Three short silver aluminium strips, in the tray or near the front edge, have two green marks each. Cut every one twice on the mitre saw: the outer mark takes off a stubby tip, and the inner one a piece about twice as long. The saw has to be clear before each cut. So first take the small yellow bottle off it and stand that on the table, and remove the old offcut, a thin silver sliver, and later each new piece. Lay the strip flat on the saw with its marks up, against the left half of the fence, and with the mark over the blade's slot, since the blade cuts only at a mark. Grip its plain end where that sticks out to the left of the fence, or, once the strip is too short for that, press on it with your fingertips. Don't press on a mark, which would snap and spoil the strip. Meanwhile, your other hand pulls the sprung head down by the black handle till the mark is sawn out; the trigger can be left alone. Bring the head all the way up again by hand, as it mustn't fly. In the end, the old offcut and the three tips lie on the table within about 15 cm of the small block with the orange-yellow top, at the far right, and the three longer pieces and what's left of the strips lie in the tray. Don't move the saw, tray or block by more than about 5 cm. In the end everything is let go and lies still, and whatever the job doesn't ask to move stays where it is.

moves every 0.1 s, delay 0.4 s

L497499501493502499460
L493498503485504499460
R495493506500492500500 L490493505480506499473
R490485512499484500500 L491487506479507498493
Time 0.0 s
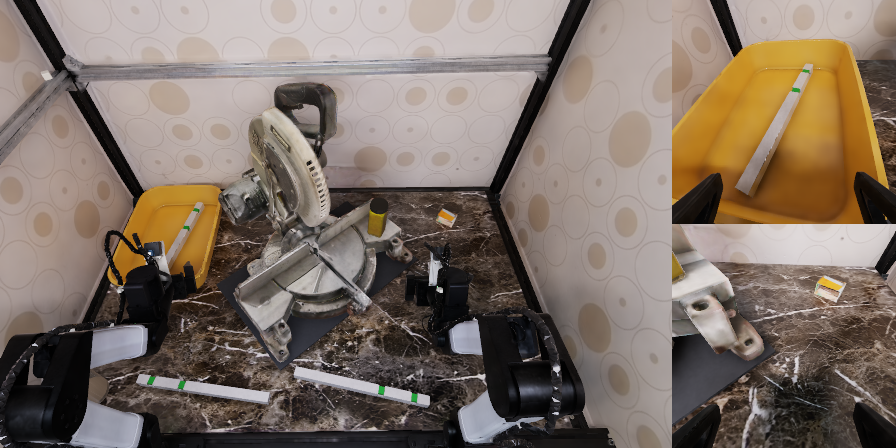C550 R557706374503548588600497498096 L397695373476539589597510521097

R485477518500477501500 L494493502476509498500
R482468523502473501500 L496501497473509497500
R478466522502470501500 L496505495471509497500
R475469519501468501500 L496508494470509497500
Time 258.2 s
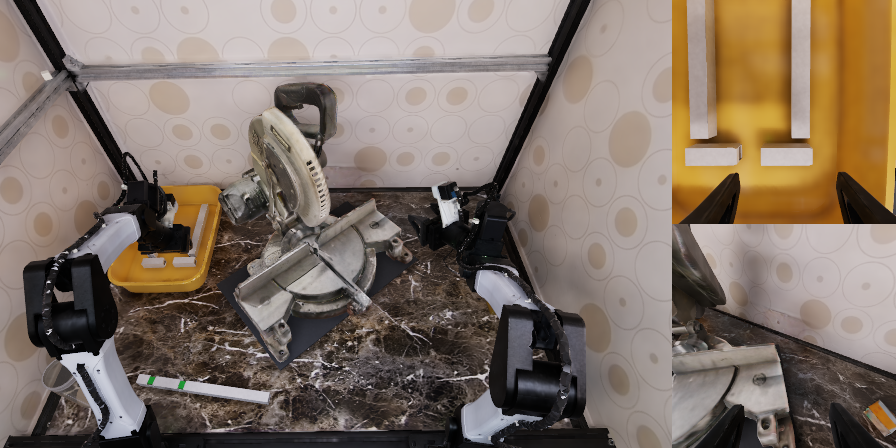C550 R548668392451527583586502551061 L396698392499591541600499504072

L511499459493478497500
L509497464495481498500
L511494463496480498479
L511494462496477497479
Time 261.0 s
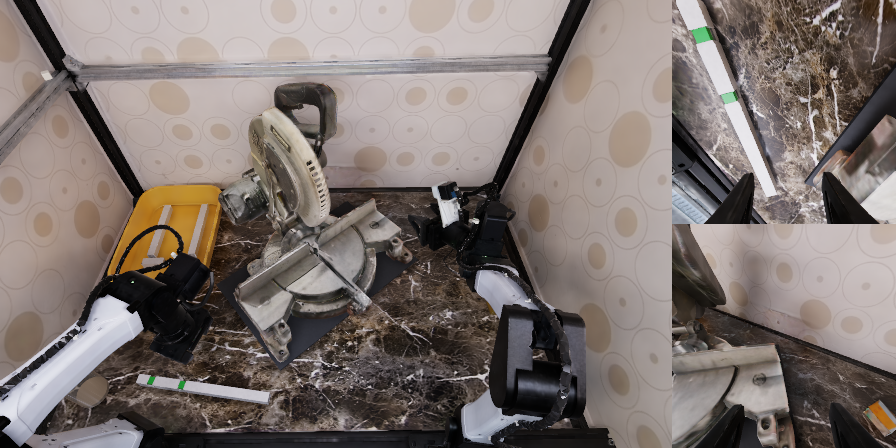C550 R548668392451527583586502551061 L427690323500600509534492594051

L498501478494491502500
L497501479494492502500
L497501480494492502500
L497501480494493502500
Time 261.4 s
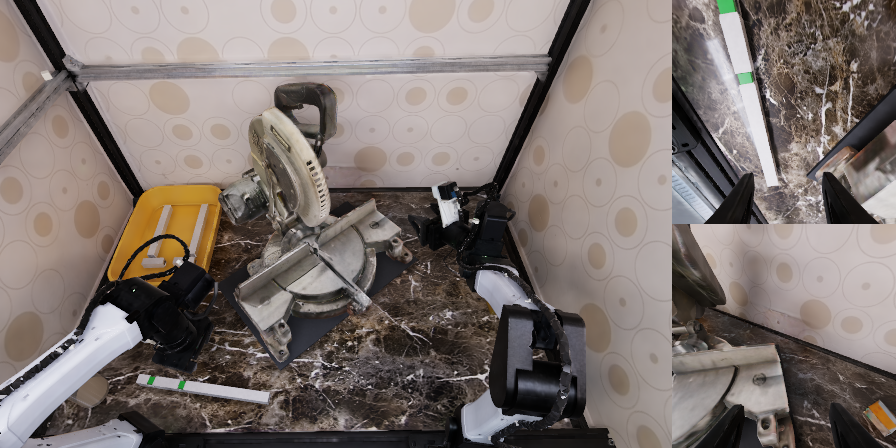C550 R548668392451527583586502551061 L428690318502600506525494597051

L496501481495493502500
L495501484495495503500
L493501487495496503500
L493501488495497504500
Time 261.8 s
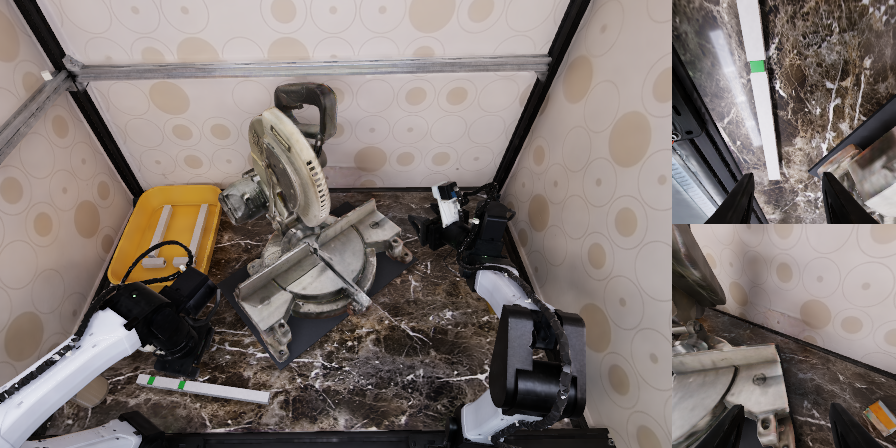C550 R548668392451527583586502551061 L430690315503600505519495598051

L493501489495498504500
L493501489496498504500
L493501491496499503500
L495501494498500502500
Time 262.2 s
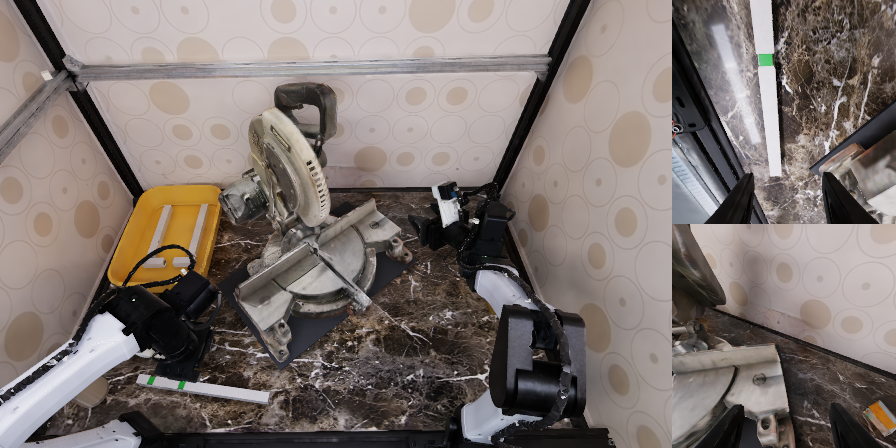C550 R548668392451527583586502551061 L430690313504600504515495599051

L496501497
L498500499
hold
hold
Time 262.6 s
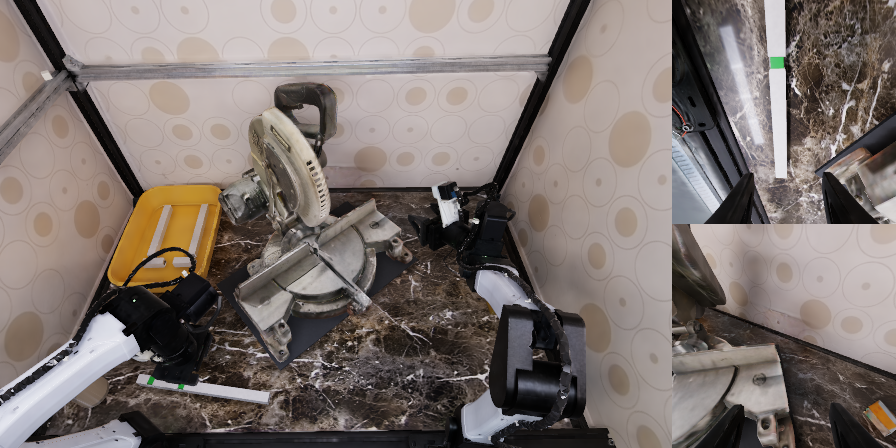C550 R548668392451527583586502551061 L429690311502600501514499599051

hold
L500515501
L499530501
L500535502
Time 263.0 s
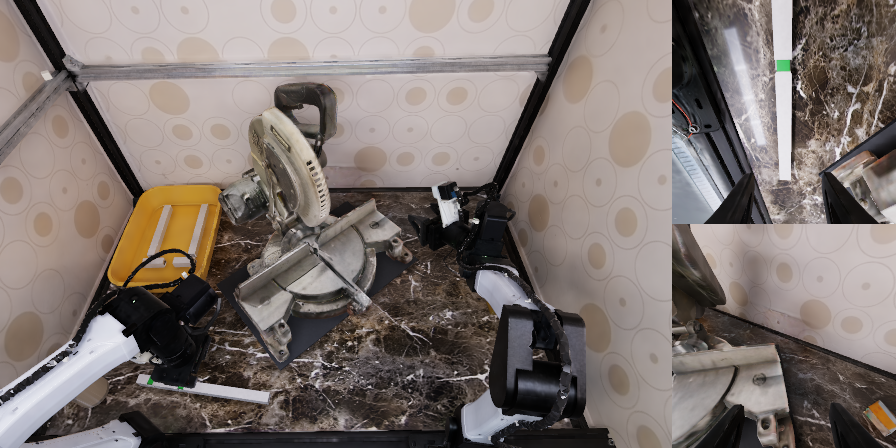C550 R548668392451527583586502551061 L429690310501600500514500599051

L503536506
L506535510505500498500
L506535510504500498500
L506531511504500498500
L507526513505500497500
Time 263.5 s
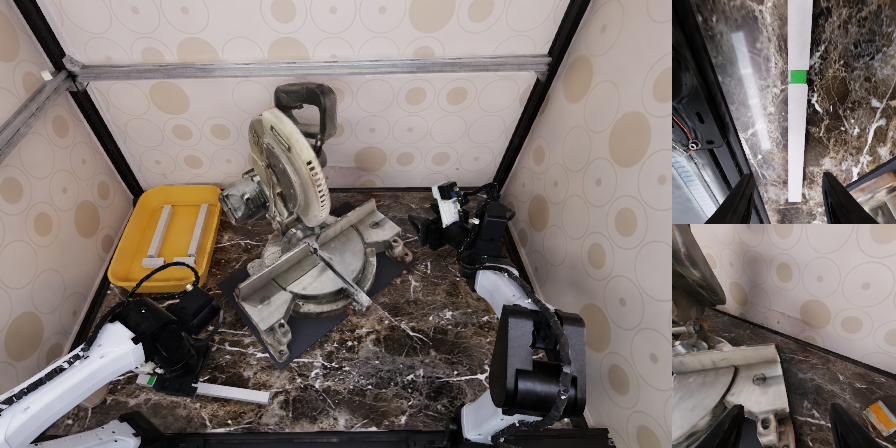C550 R548668392451527583586502551061 L427699307499600496514504599051

L507521512505500497500
L506517511504500498500
L505511510503500498500
L504509508503500498500
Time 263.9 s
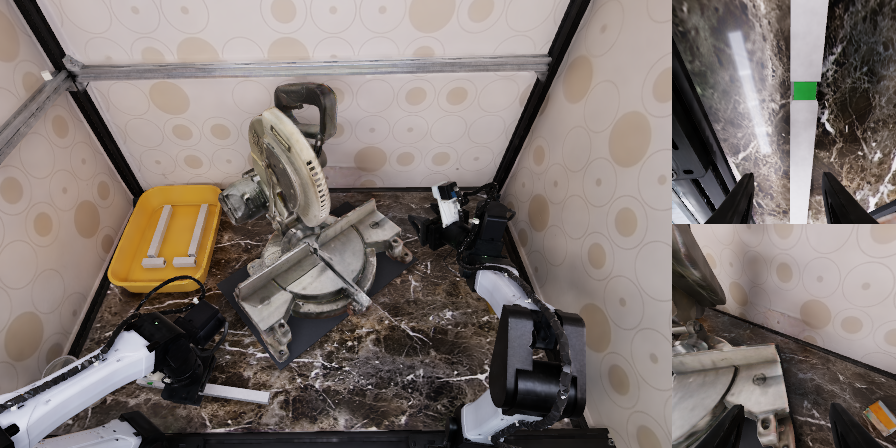C550 R548668392451527583586502551061 L427710307498600496514504599051

L503509507
L503511505
L503511505
L503511505
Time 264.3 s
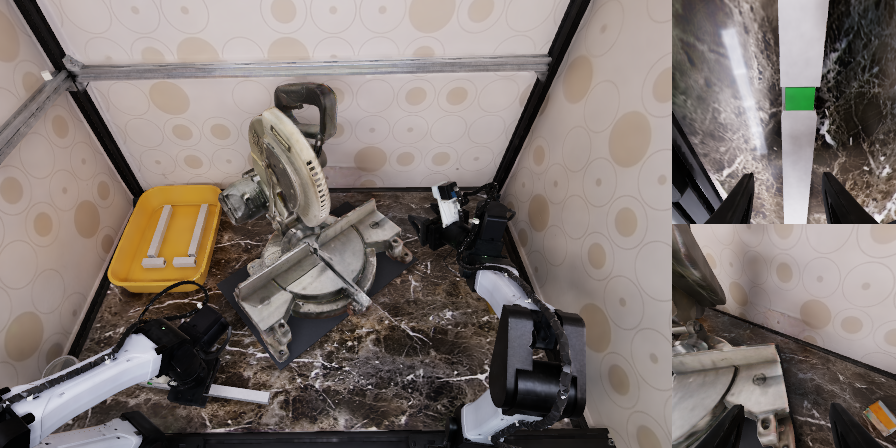C550 R548668392451527583586502551061 L427715308500600498514502599051

L503507505
L503504505
L502502505
L502502504
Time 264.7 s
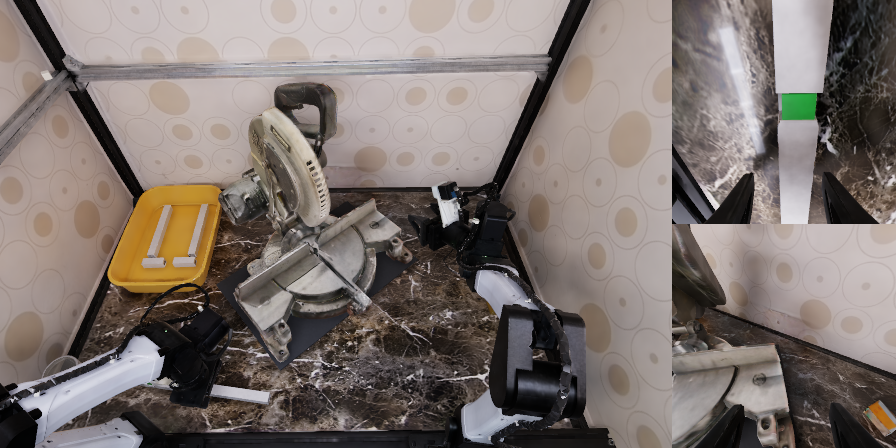C550 R548668392451527583586502551061 L428718308500600499514501599051

L501502503
L501502502
L500500502
L500499501
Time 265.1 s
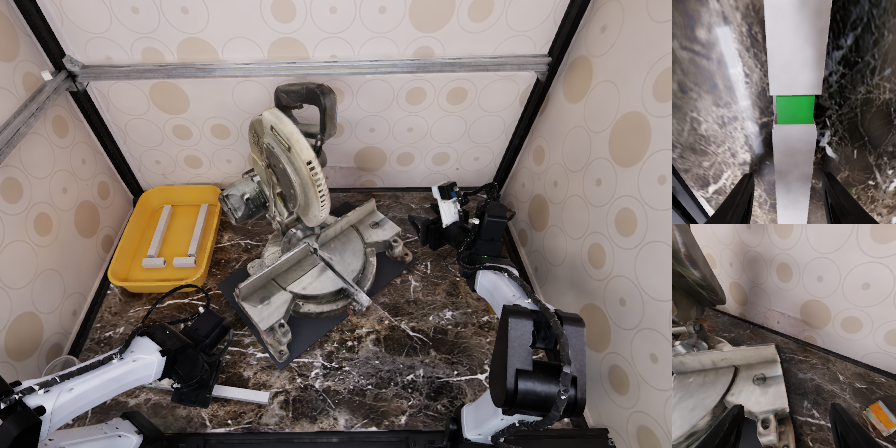C550 R548668392451527583586502551061 L428719309501600500514500599051

L500498500500500501460
L500498500500500501460
L500498500500500501469
L500498500500500501481
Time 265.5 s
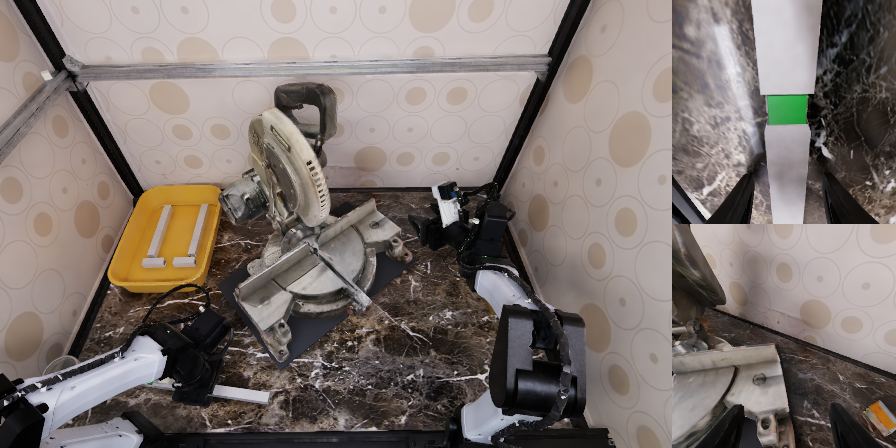C550 R548668392451527583586502551061 L428719309501600500514499599051

L500498500500500501481
L500498500500500501481
L500498500
L500498500
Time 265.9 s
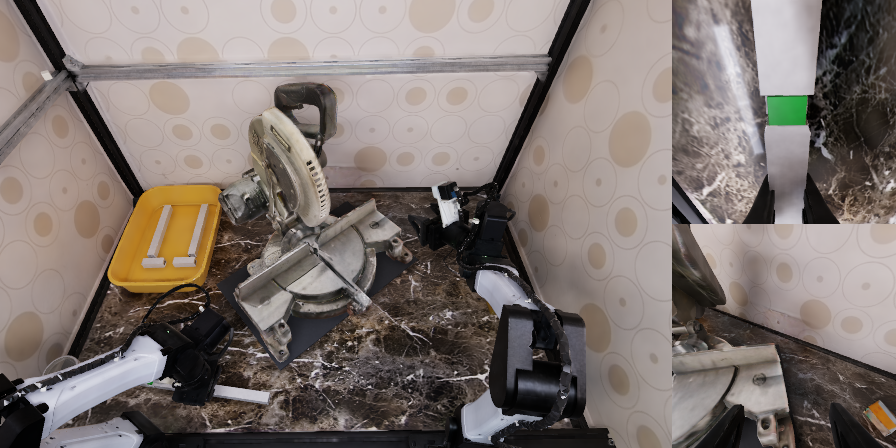C550 R548668392451527583586502551061 L428719309501600500514499599020

L499499501
L499499501
hold
hold
hold
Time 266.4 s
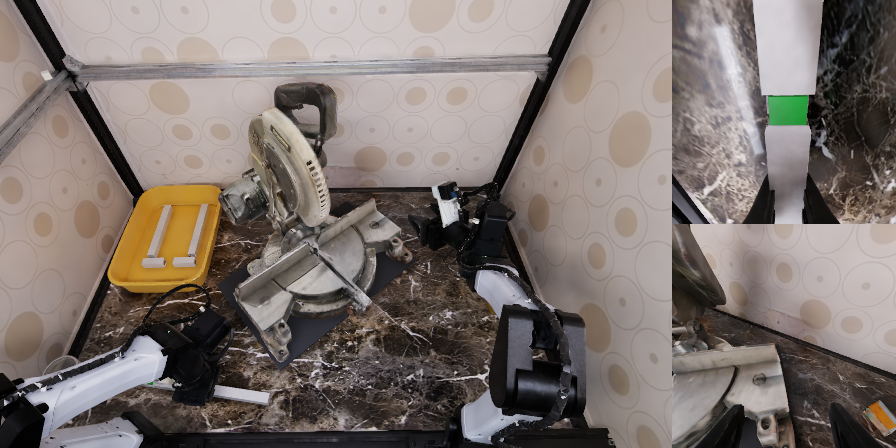C550 R548668392451527583586502551061 L428719309501600500514500599020

hold
hold
L506484500500504499490
L511468498500508499490
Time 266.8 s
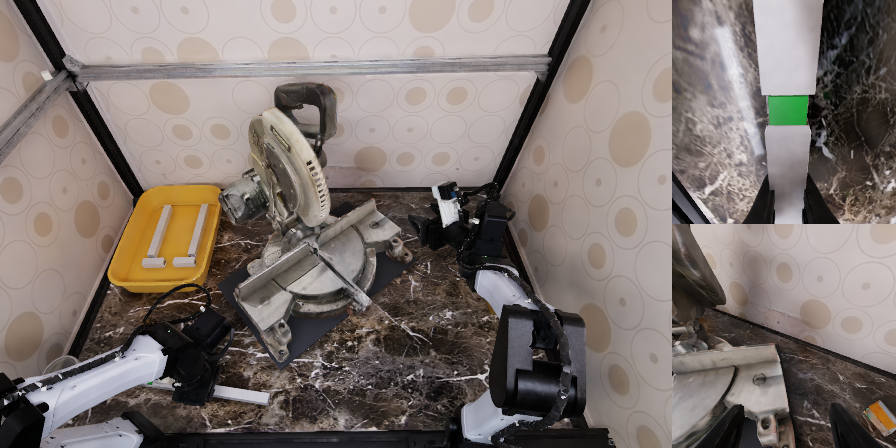C550 R548668392451527583586502551061 L428719309500600500514500599020

L521460497501515499490
L527460493500521499490
L526467487498524501490
L525470486497524502490
L524474488497525502490
L524476490498525502490
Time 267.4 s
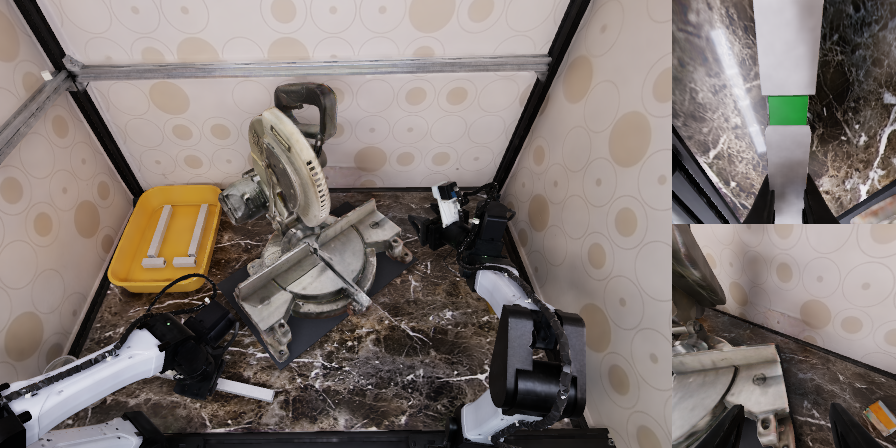C550 R548668392451527583586502551061 L433709311501600503524497597020

L522481492498526502490
L522484493498526502490
L521488495499527501490
L521490496499527500490
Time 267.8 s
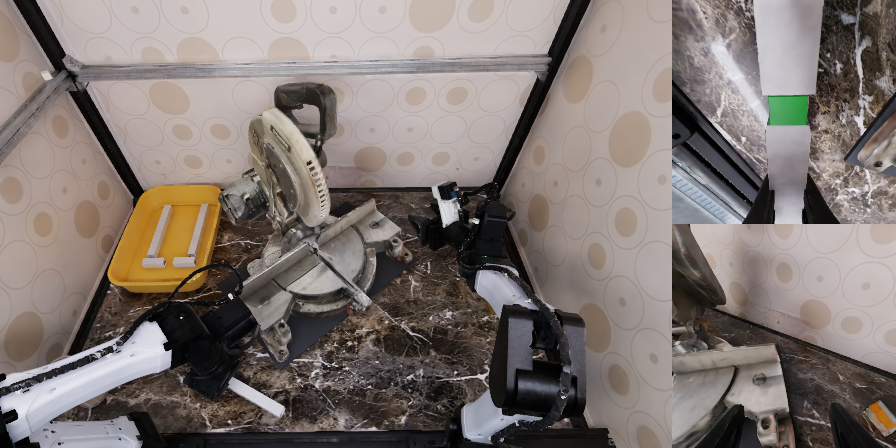C550 R548668392451527583586502551061 L444699309501600502548497588020

L521491497499528500490
L521492498499528500490
L521493501500529500490
L520493502500529499490
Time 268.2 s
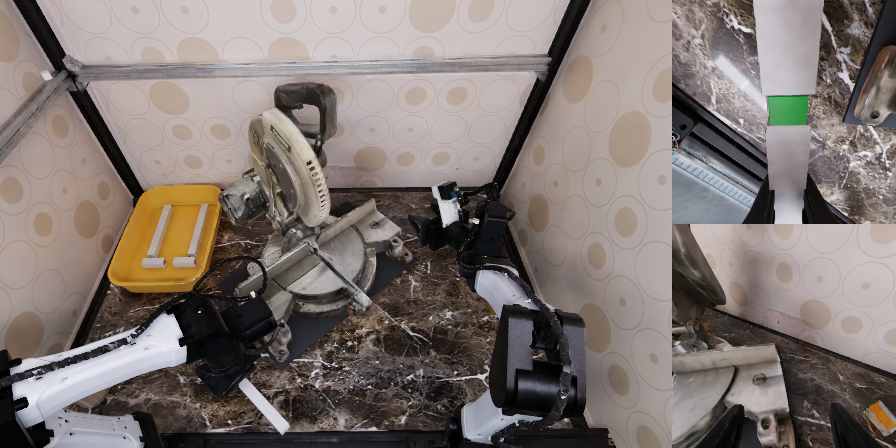C550 R548668392451527583586502551061 L452694307500600501569499572020

L517494506500529499490
L516494509500529499490
L514496512500530499490
L512496515500530499490
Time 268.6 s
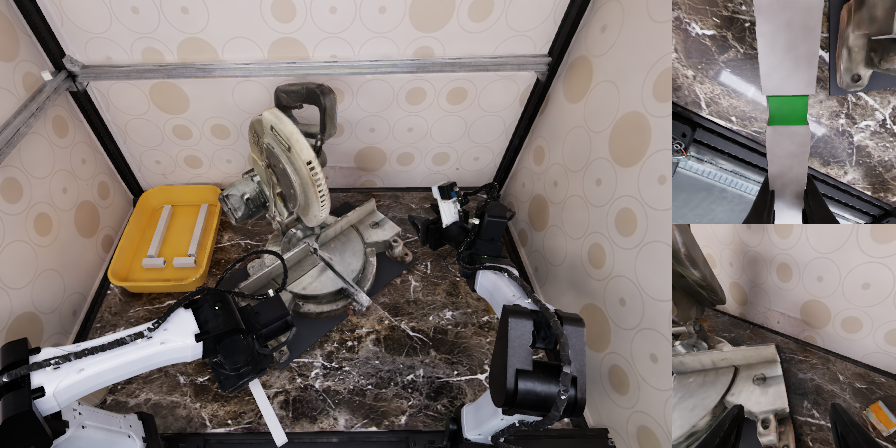C550 R548668392451527583586502551061 L459691307499600501586500551020

L509497520500530499490
L508497524500530499490
L507498526500530499490
L506499527500531498490
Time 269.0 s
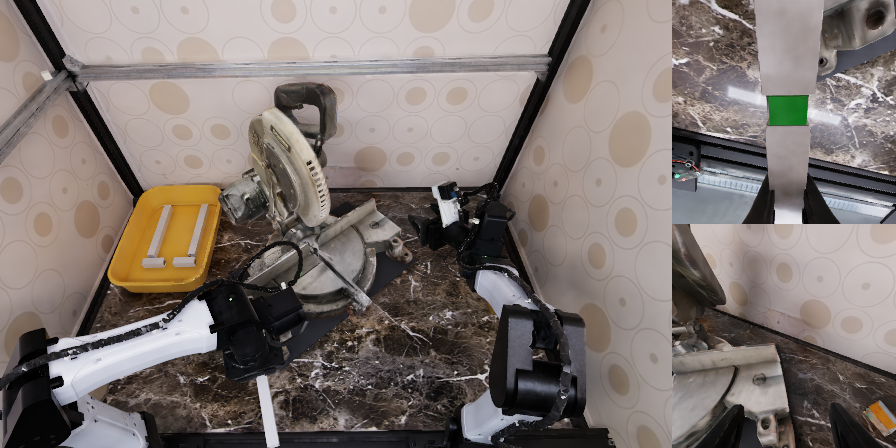C550 R548668392451527583586502551061 L464689310499600501597501526020

L505499529501531498490
L504499530501532498490
L504499533501532498490
L504500535501532498490
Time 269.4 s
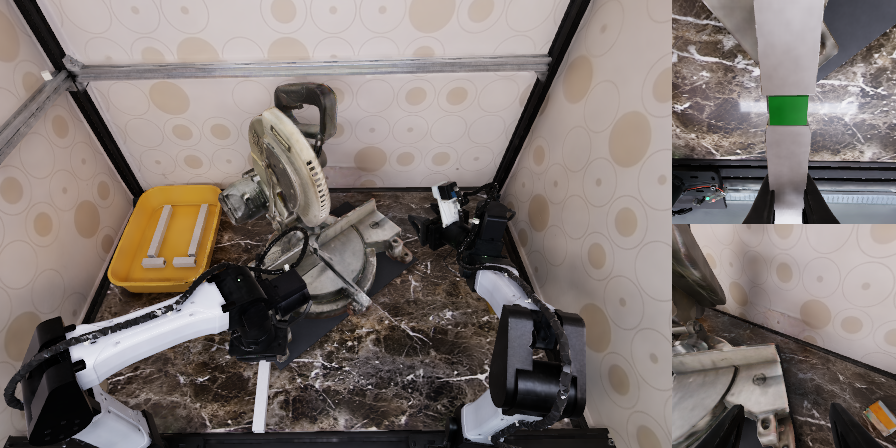C550 R548668392451527583586502551061 L466689317499600500600501499020

L502501538501532498490
L500503540501532498490
L498503542501532498490
L498504541501531497490
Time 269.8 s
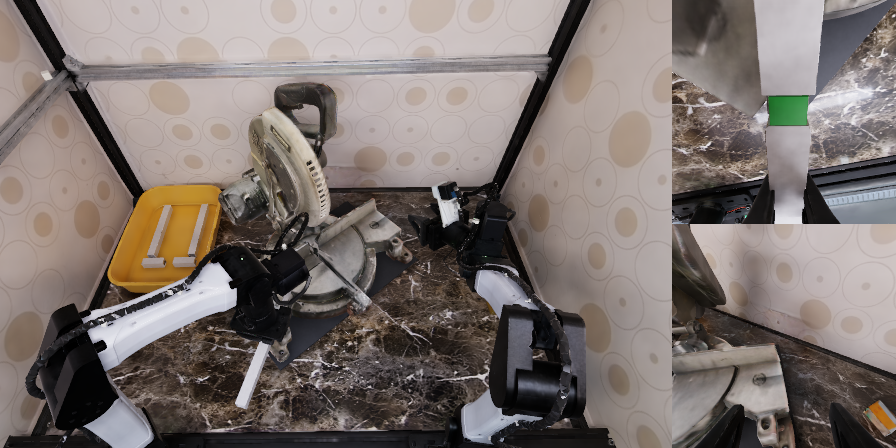C550 R548668392451527583586502551061 L466688326498600500596501472020

L501502530501524497490
L502504525501521497490
L503506522501519497490
L503507522501517497490
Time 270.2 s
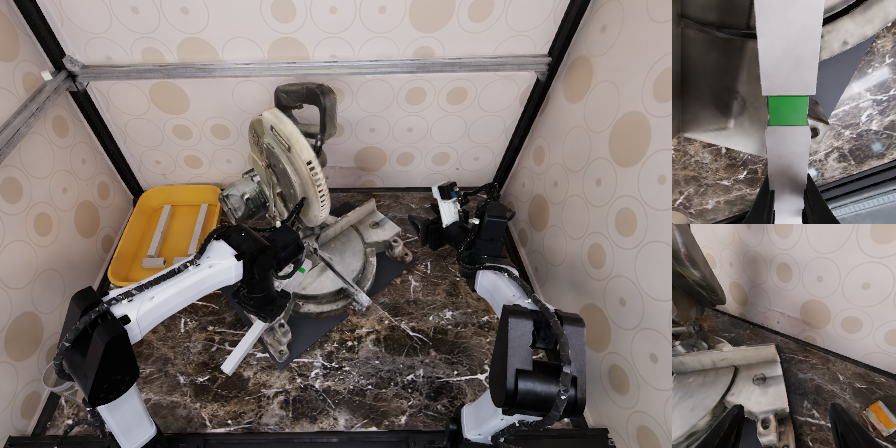C550 R548668392451527583586502551061 L464689338498600499585501447020

L503507521501514496490
L505505517501510496490
L507505512501507495490
L508507509501505495490
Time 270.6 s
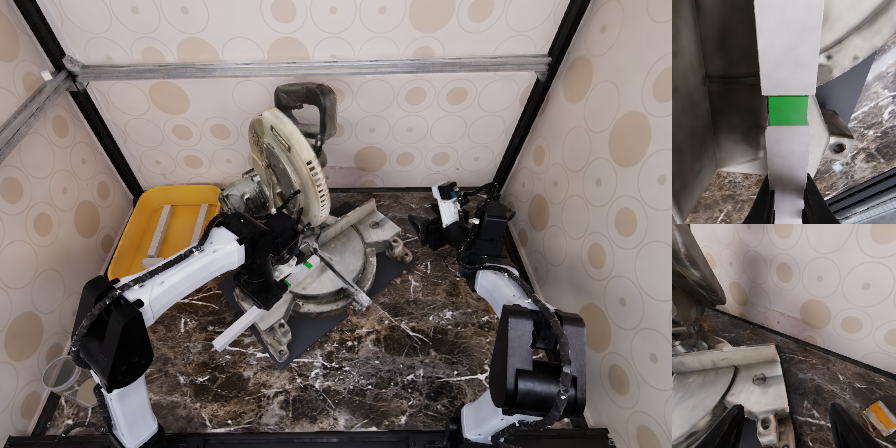C550 R548668392451527583586502551061 L462691345497600499573501432020

L508509508501503495490
L509512507501502495490
L508515506501501496490
L507515505500501496490
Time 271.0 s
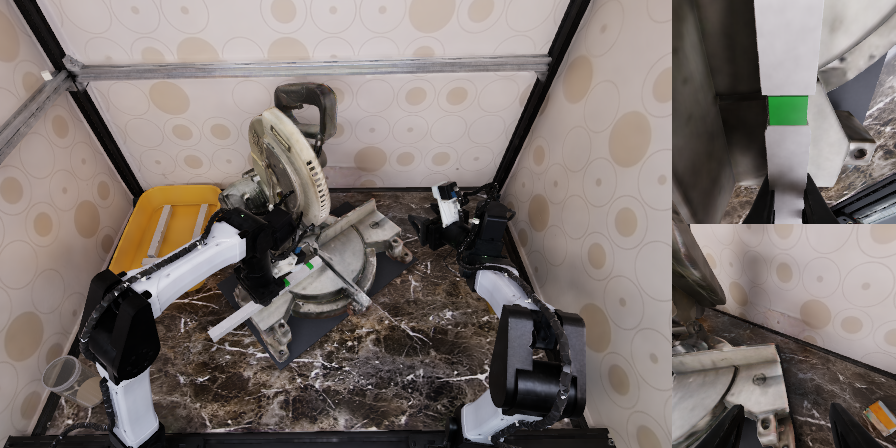C550 R548668392451527583586502551061 L461692347497600498567501425020

L507513504500501496490
L507510504500501496490
L506508503500501496490
L506508503500501496490
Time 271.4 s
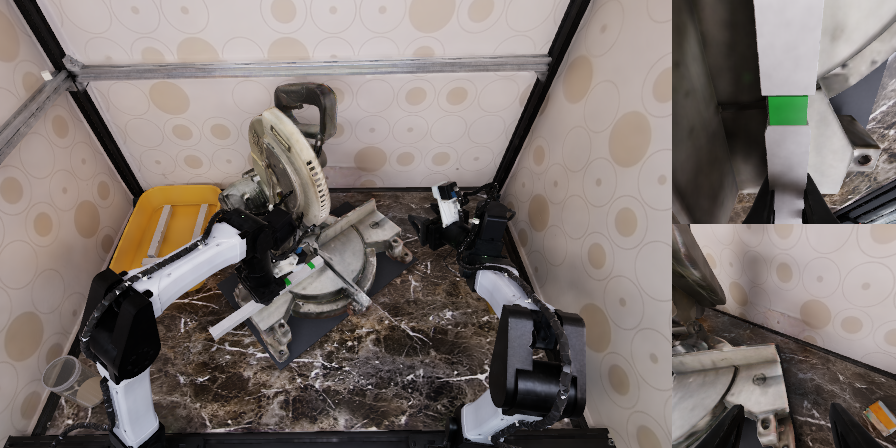C550 R548668392451527583586502551061 L461694348497600499565501424020

L506508503500500496490
L505506502500500497490
L505504502
L504501500
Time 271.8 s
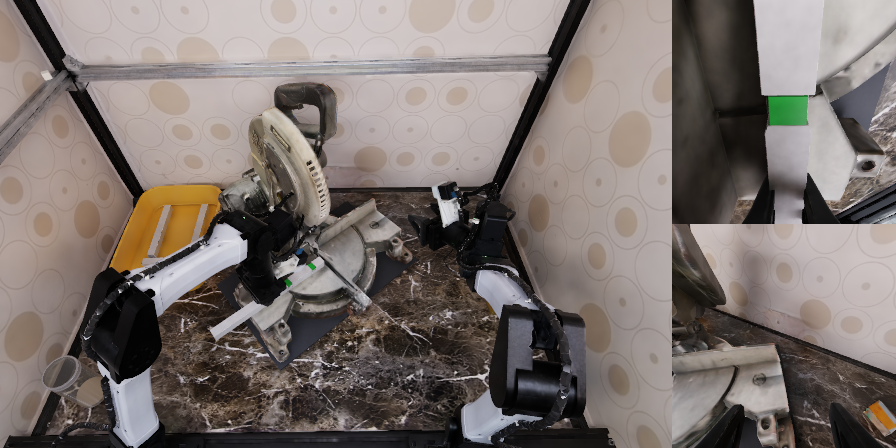C550 R548668392451527583586502551061 L461695349498600500565501424020

L503501499
hold
hold
hold
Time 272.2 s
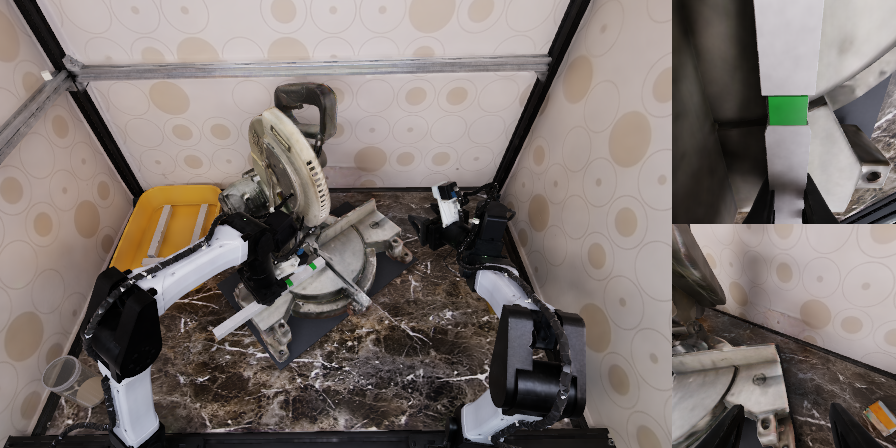C550 R548668392451527583586502551061 L462696350499600501565501424020

hold
L499500499499500500525
L499500499499500500525
L499500499500500500521
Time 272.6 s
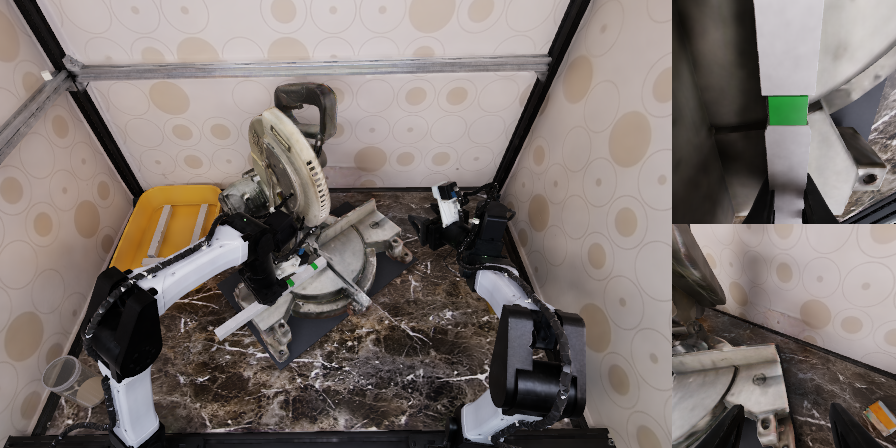C550 R548668392451527583586502551061 L463696350500600500565500424020

hold
hold
hold
L497484499
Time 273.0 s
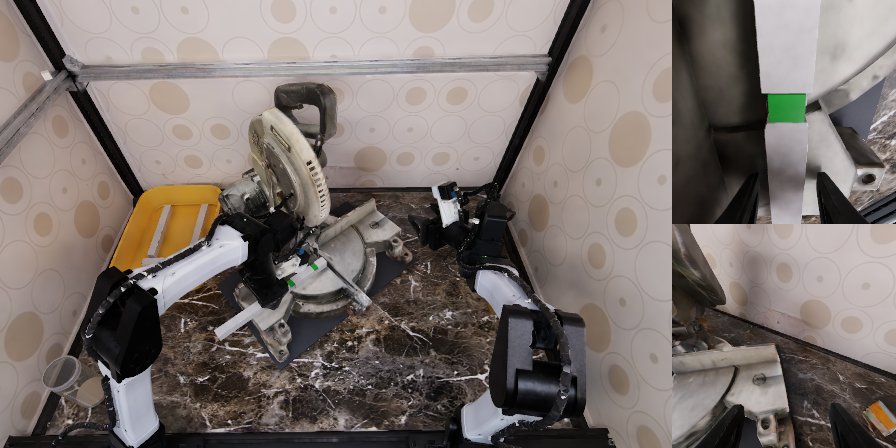C550 R548668392451527583586502551061 L463696350501600500565499424044

L495469497
L485466489504500496500
L475468481507500493500
L472475476507500493500
L473480477509501491500
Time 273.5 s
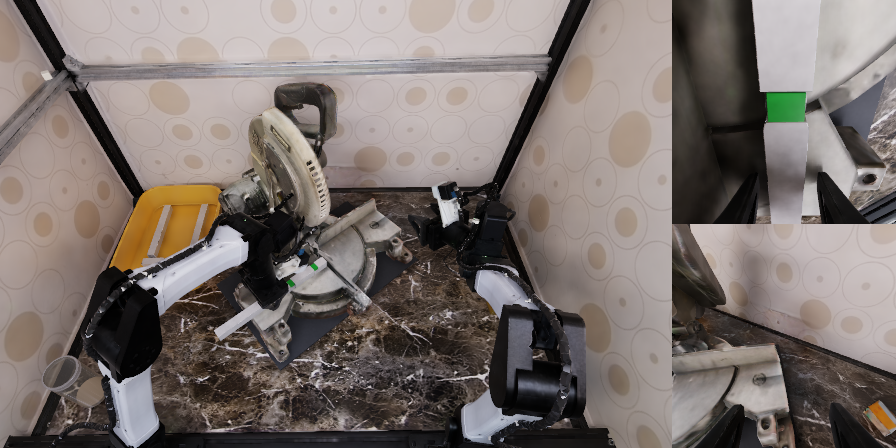C550 R548668392451527583586502551061 L462696349500600499565499424044

L478486482509501490500
L478492482509501490500
L488491491508502492500
L493490495508502493506
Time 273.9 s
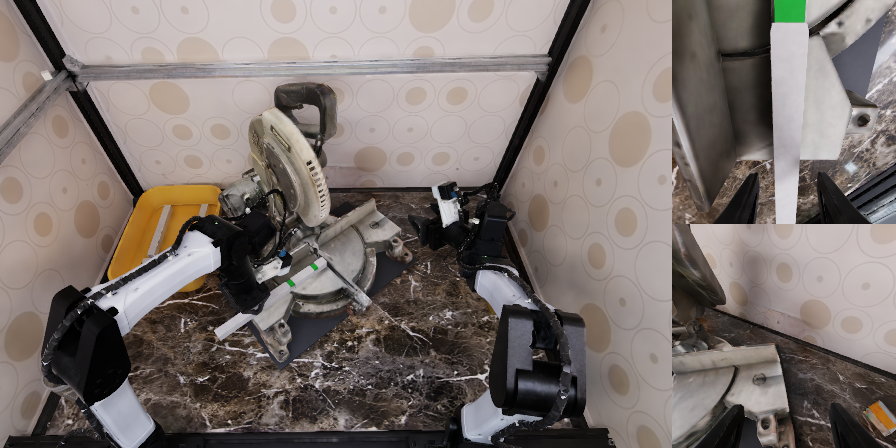C550 R548668392451527583586502551061 L454689342504600502566499425044

L495491496507502493506
L492493494506501494500
L492492494506501494500
L495492496506502495500
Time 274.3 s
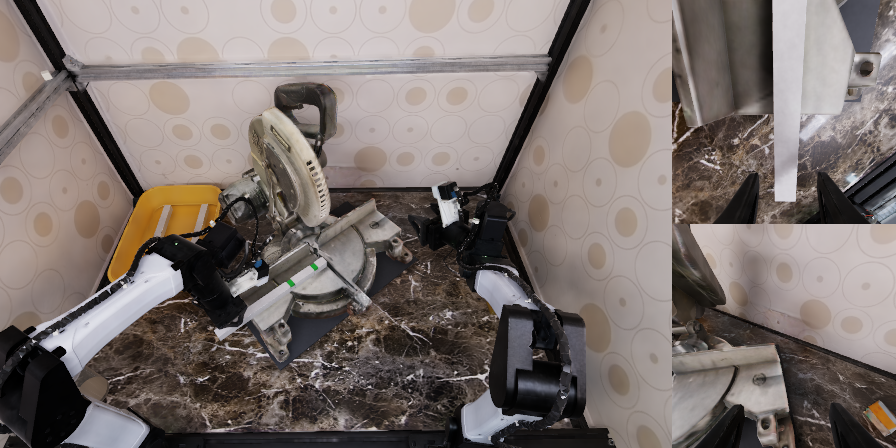C550 R548668392451527583586502551061 L446687335510599508566499425046

L496493497505502495500
L497494497505502495500
L497493497505501495500
L497493497505501496500
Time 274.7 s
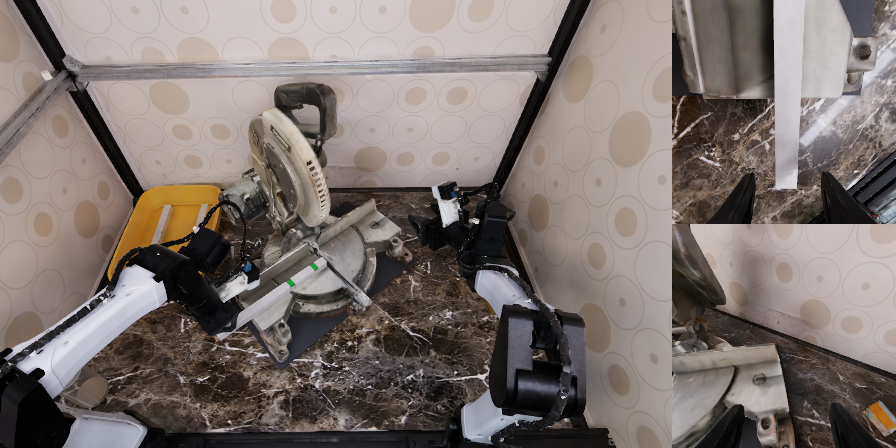C550 R548668392451527583586502551061 L442687333514598511566499425050

L499493499504501496500
L501494501504501497500
L502495502503501497500
L503495502503501497500
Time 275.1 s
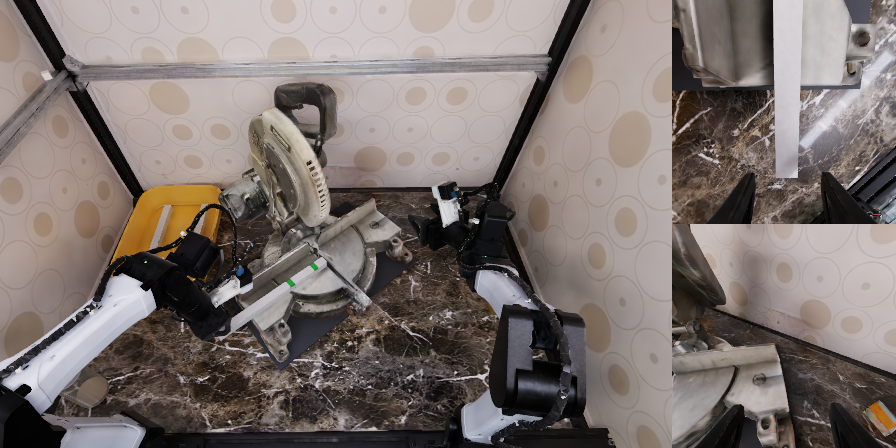C550 R548668392451527583586502551061 L440686331517598513565499424050

L503494502503501497500
L503494502503500498500
L502495502503500498500
L502497501
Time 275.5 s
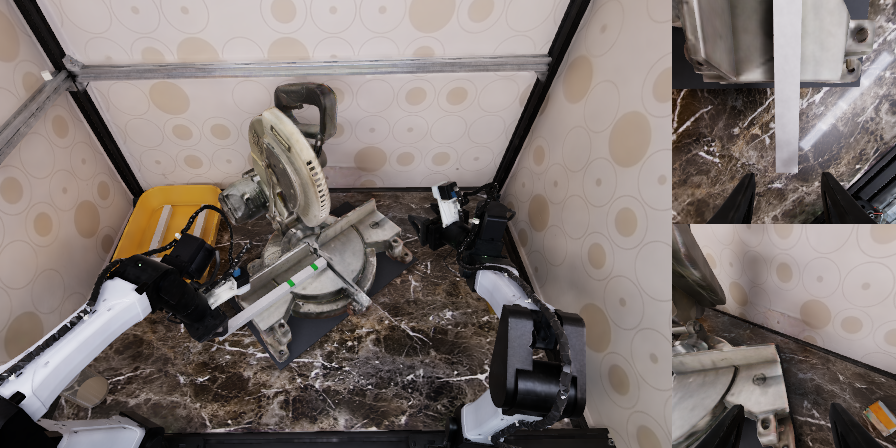C550 R548668392451527583586502551061 L439686330518598513565499424050

L502499501
hold
hold
hold
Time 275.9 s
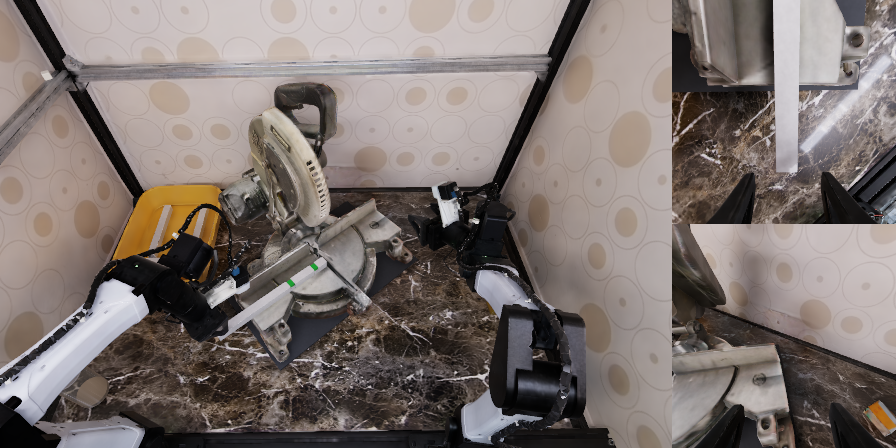C550 R548668392451527583586502551061 L439685330519597516565499424050

hold
L500510500
L500518500
L500521500
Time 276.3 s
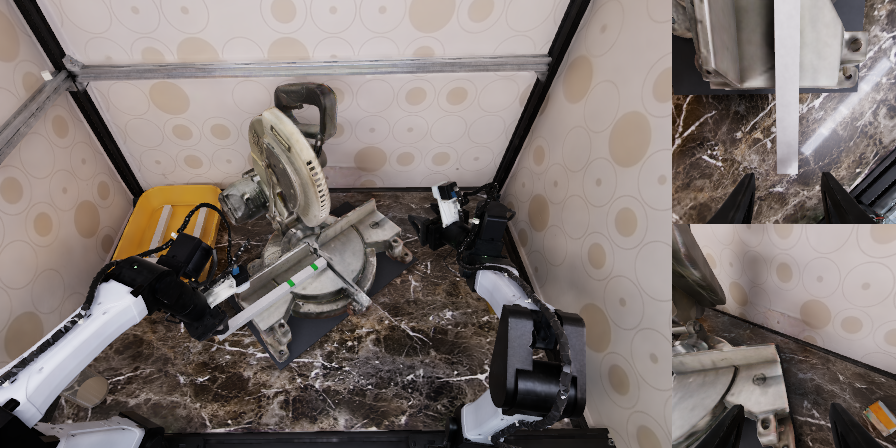C550 R548668392451527583586502551061 L440684331520597517565500424050

L501517502501501500500
L503513505
L503510505
L502507505
L501507504
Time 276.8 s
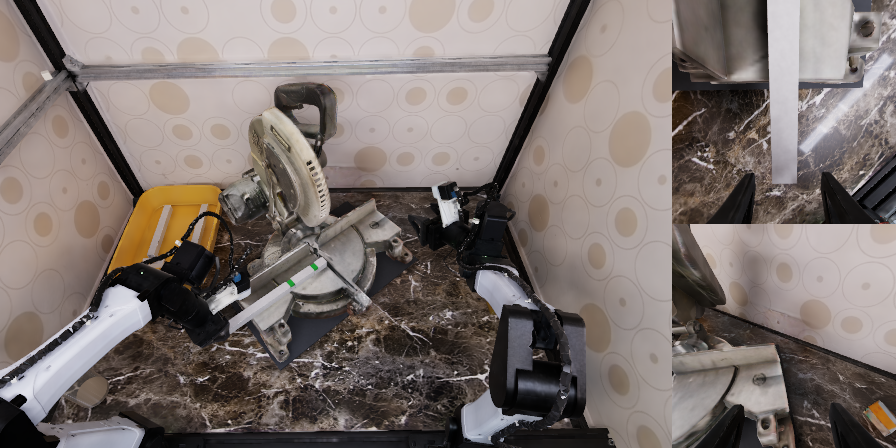C550 R548668392451527583586502551061 L439690329519597514565499424050

L501508503
L501510502
L501509502
L501506502
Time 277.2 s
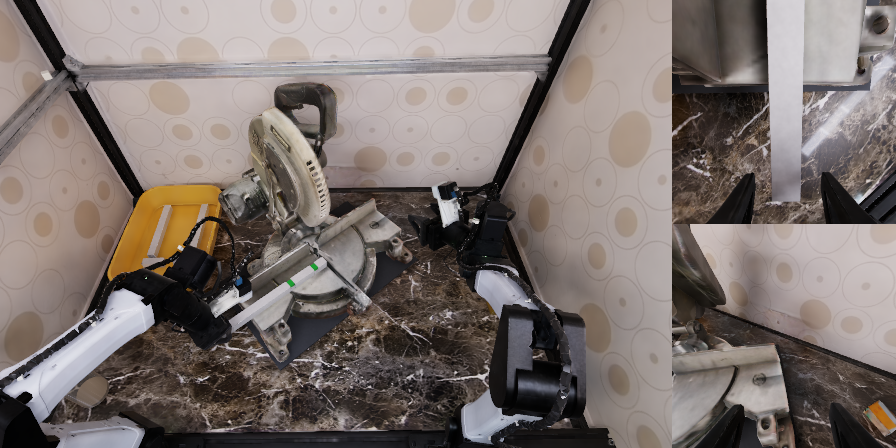C550 R548668392451527583586502551061 L439693330520597516565499424050

L501504502
L500503502
L500503501
L500503501
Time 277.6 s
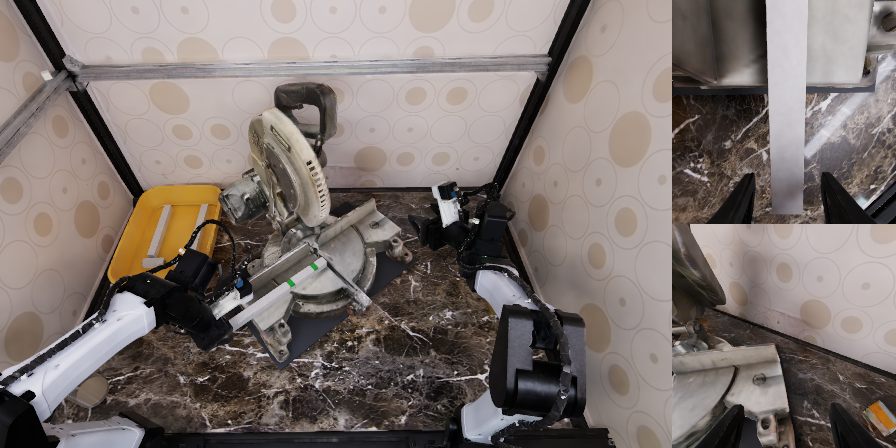C550 R548668392451527583586502551061 L439696330520597517565500424050

L500503500
L500501500
L500499500
L500498500500500500460
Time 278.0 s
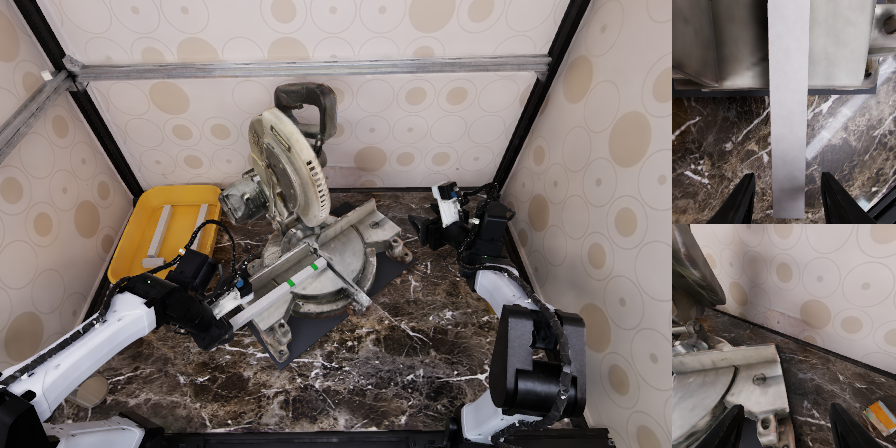C550 R548668392451527583586502551061 L440696331520596517565500424050

L500498500500500500460
L500498500500500500470
L499498500500500500482
L499498500500500500481
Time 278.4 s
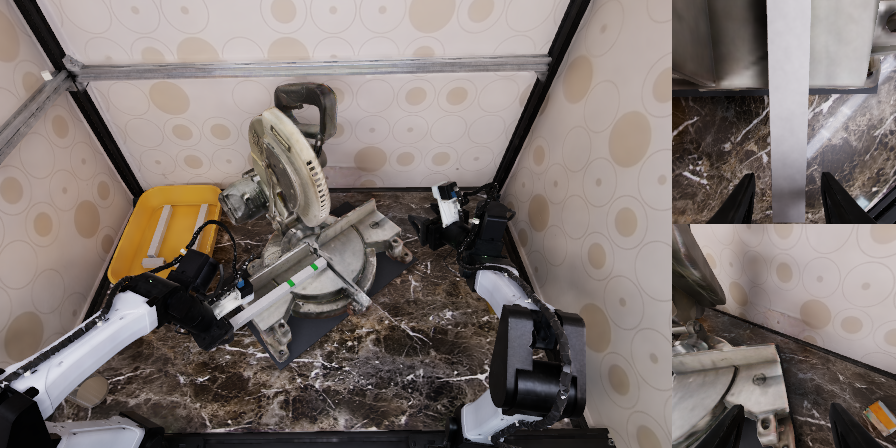C550 R548668392451527583586502551061 L440696331520597516565500424040

L500498500500500500481
hold
hold
hold
